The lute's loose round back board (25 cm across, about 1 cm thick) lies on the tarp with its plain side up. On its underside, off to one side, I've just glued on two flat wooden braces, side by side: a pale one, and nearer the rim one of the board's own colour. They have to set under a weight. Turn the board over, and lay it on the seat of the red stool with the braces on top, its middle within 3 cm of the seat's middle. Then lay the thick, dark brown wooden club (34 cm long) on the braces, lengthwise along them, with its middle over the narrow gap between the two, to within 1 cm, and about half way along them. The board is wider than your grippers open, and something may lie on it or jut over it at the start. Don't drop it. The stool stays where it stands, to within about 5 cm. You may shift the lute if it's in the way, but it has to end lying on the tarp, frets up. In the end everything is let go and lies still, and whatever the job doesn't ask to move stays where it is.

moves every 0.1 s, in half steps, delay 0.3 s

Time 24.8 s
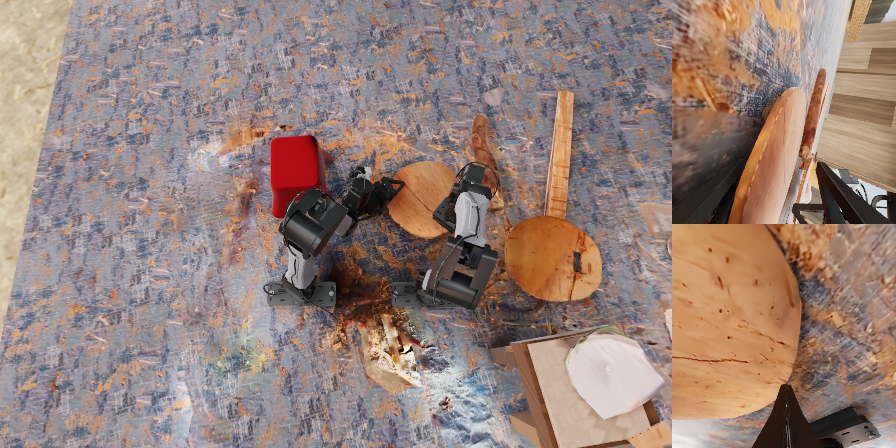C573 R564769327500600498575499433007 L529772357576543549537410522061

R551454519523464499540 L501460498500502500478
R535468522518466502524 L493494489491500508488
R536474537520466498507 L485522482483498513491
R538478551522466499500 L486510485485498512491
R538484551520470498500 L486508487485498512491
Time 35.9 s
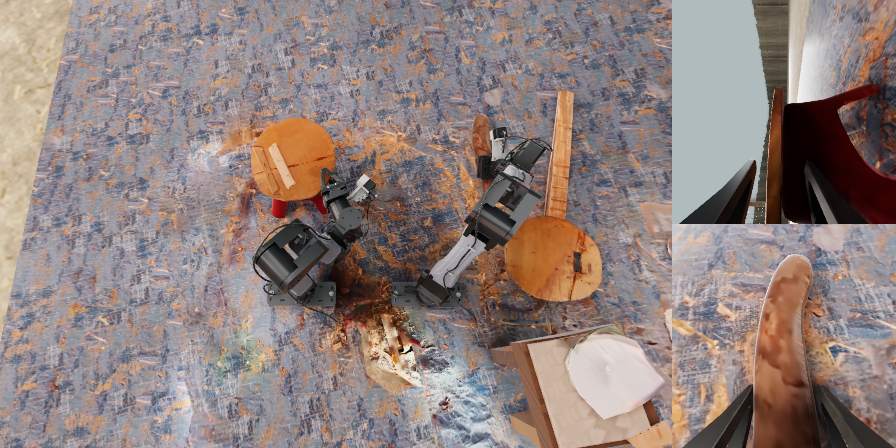C573 R600776384493577563600502508060 L475738359462502593495600495050

R500470500 L554484446506524494500
R497440501502498501490 L546480452507520492500
R494410500502496501490 L538480456507516492500
R492384504504494499490 L539482454507518492500
R496386511510492497490 L527484465507512492500
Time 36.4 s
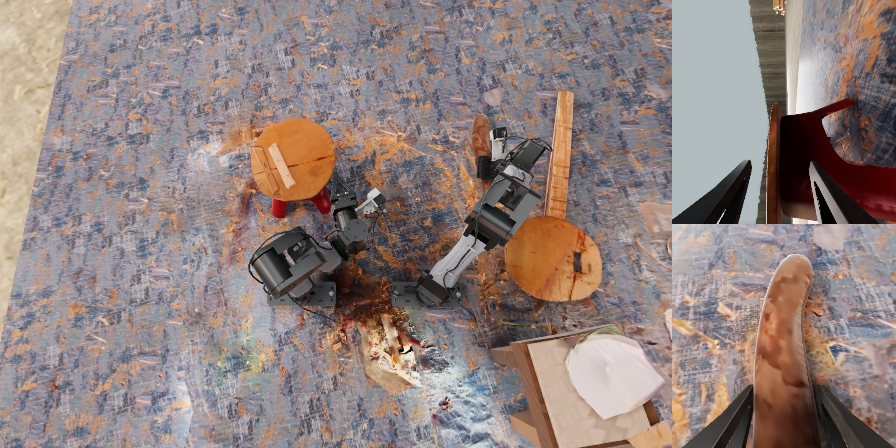C573 R600776384493577563600503508060 L485739352477504597493600494057

R494374519517490493490 L511482480507504492500
R482366521520488492490 L499478491508498490500
R470358519522486493490 L496478492508496490500
R473370523522488493490 L496478492508496490500
R464370524523486493490 L498476493508496490500
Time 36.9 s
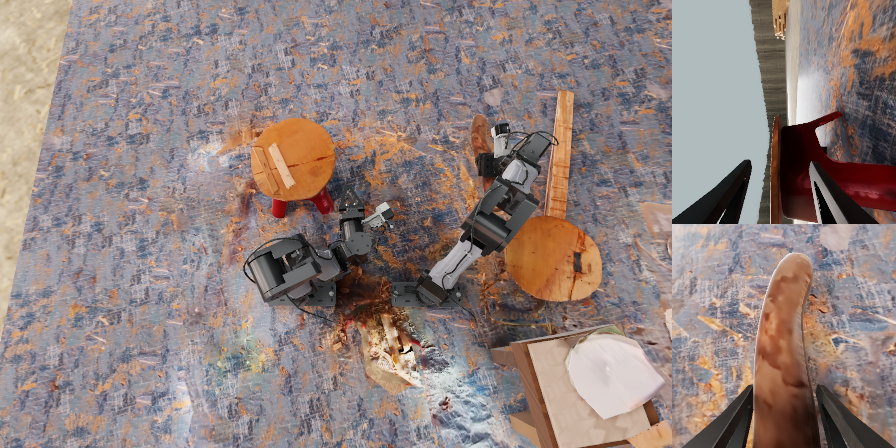C573 R597767380488581557599508509061 L491740346488504599491599495057

R458372519523486495490 L498478493508496490500
R448368516522486497490 L497478495508496490500
R456378519522488497490 L497480497506498489500
R451376519525488496490 L498486499504498493500
R446380517524490498490 L500492500
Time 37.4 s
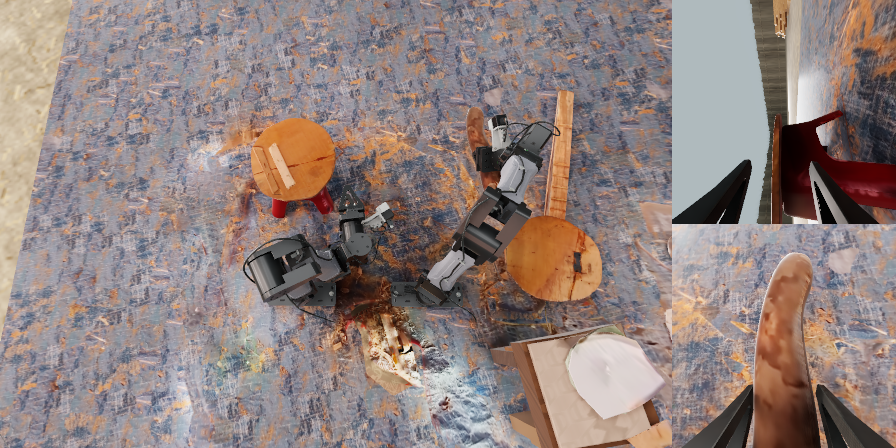C573 R590755379486581557599508513061 L491739346487503599492600496057

R434376514522490499490
R447386514522492499490 L504504501
R447386514523492499490 L504506501
R444390511522494499490 L504506501
R430388508522494499490 L504506501
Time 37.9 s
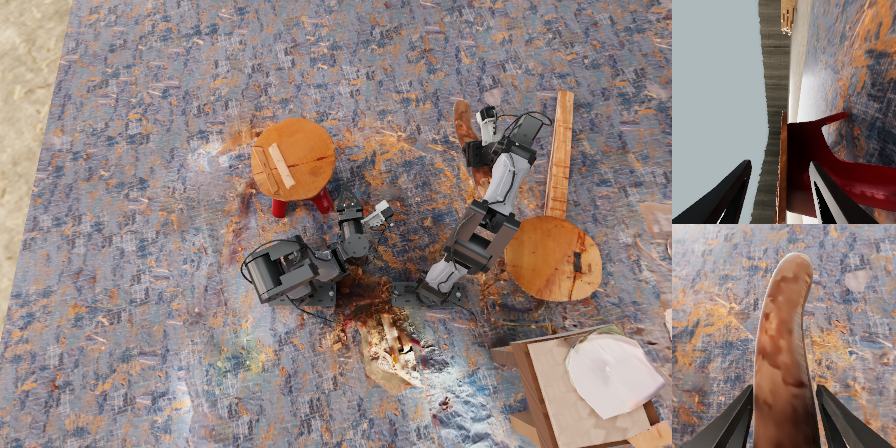C573 R579743378482580557598508520060 L490736345486501599497600499057

R442394510522494497490 L504504501
R444394509524496498490 L504504501
R447396507522498497490 L504502501
R435394505522498497490
R444400509522498497490
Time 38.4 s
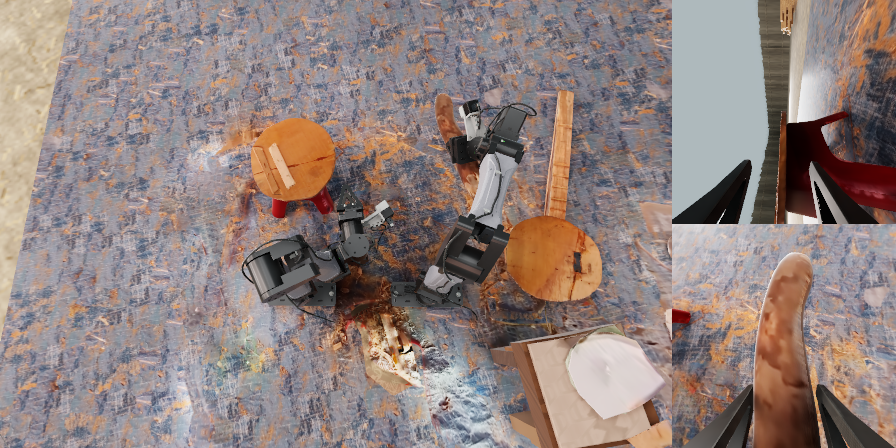C573 R566734377477579557596510526060 L490737345486501599497600499057

R442400508524498498490
R443402506524500498490
R435402505524500498490
R445406507524500498490
R444404509526502498490
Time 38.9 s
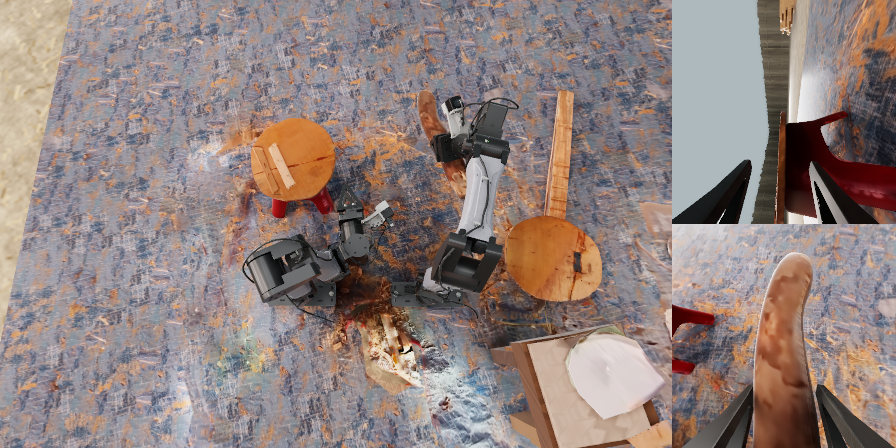C573 R554727375474579556595510530060 L490737345486501599496600498057

R442406508526502498490
R430402506526502498490
R442406508525500500490
R444406509527502501490
R444408509527504503490
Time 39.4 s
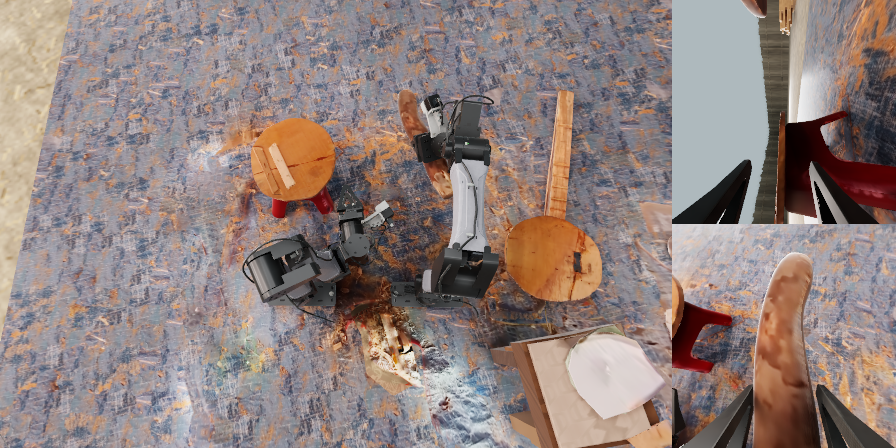C573 R540722373472579555594510534060 L490737345486501599496600498057

R433406505527504503490
R442408508528502503490
R442406508530504504490
R440408509530506506490
R430404508530506506490
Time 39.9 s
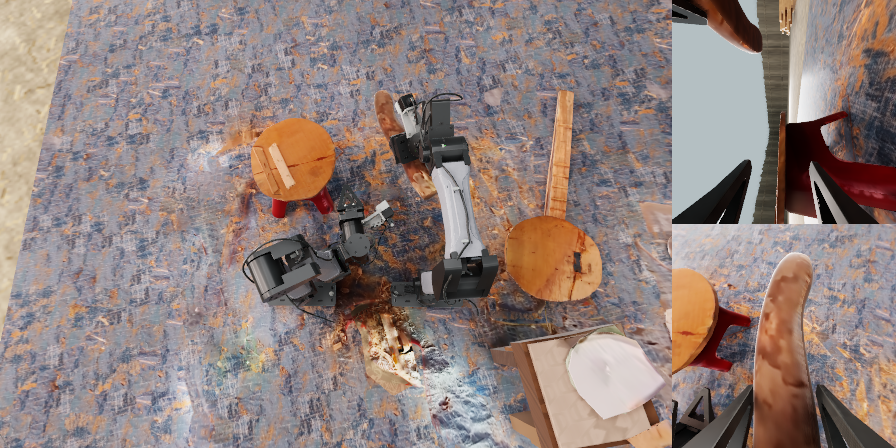C573 R525718370470579553592509539060 L491737346486501599496600498057

R441406512529504508490
R442410514529504508490
R438418515527506507490
R425422515525506506490
R435428518524504510490
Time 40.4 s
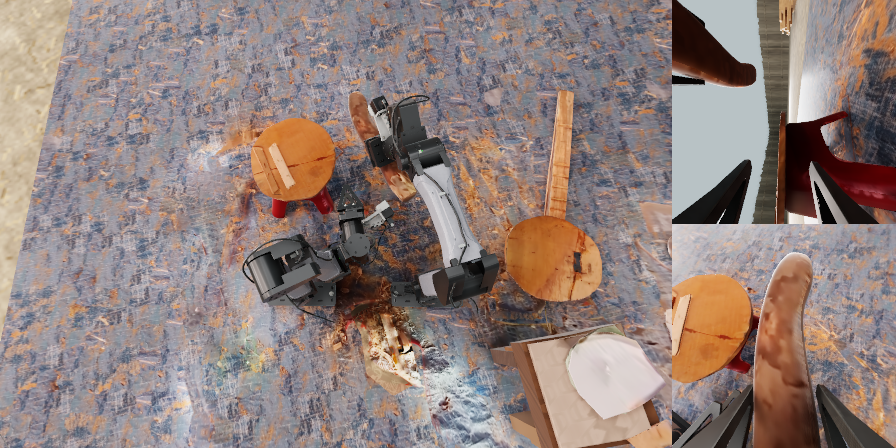C573 R511713367467578553590509543060 L491737346486501599496600498057

R435436522522506510490
R435440522522508510490
R420436524524506510490
R429436522525504513490
R429436522525508513490
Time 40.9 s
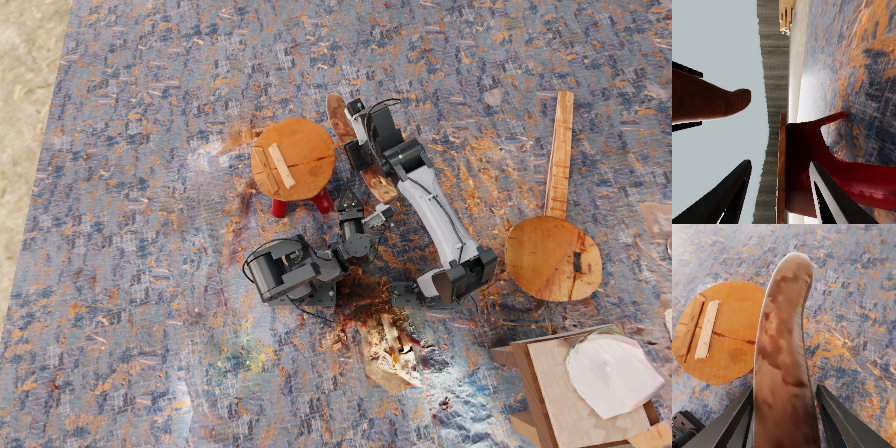C573 R498709364466577553588507546060 L491737346486501599496600498057

R428434526525512513490
R413432527525512515490
R426434526525510515490
R428442524522512516490
R428444524523514514490
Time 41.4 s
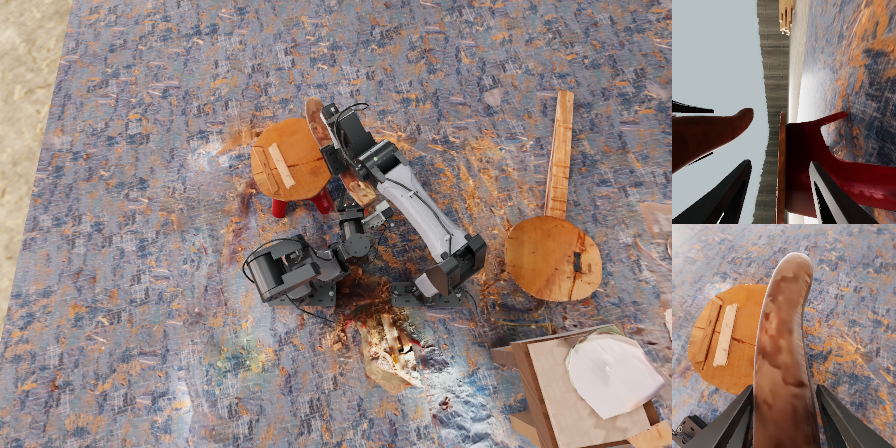C573 R484709361465577553587506549060 L491737346486501599496600498057

R414444524523514514490
R425446521522512516490
R428454520520512515490
R429458522520514515490
R418458525522514516490
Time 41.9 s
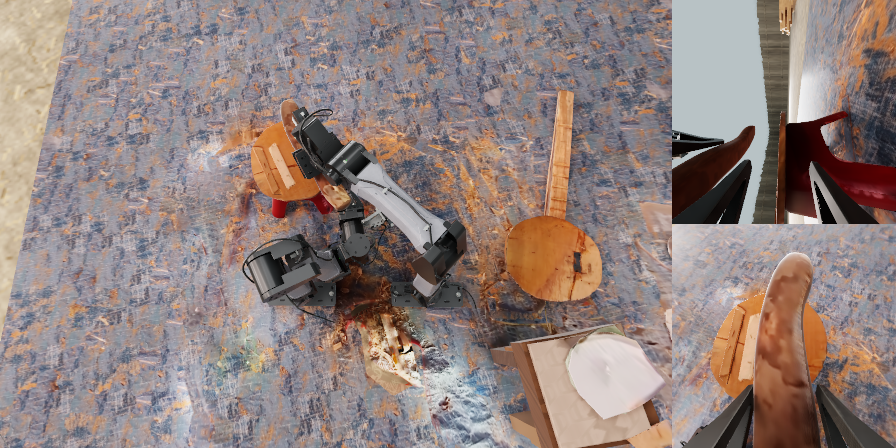C573 R468709359465577553586505550060 L491737346486501599496600498057

R427458522521512518490
R436462521520512517490
R449460527521514520490
R451454532523514520490
R452456530523512520490
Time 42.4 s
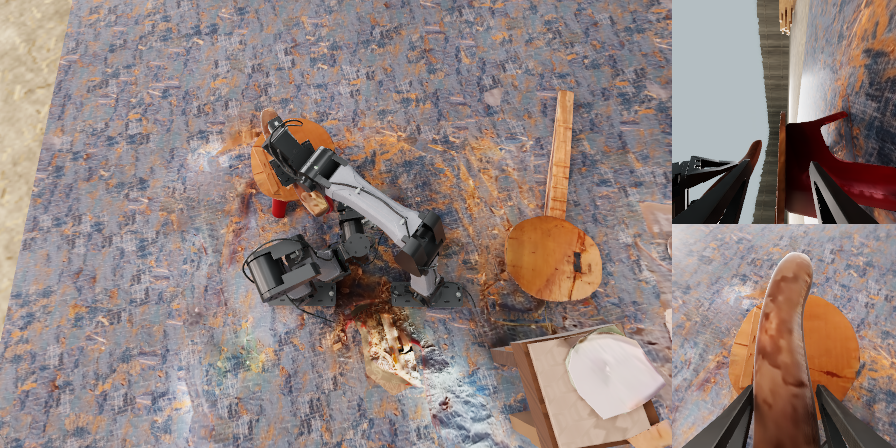C573 R455714356466578553586503551060 L491737346486501599496600498057

R451452532524512523490
R452446535526512524490
R456442536526512524490
R458444537524510523490
R459444535524510523490
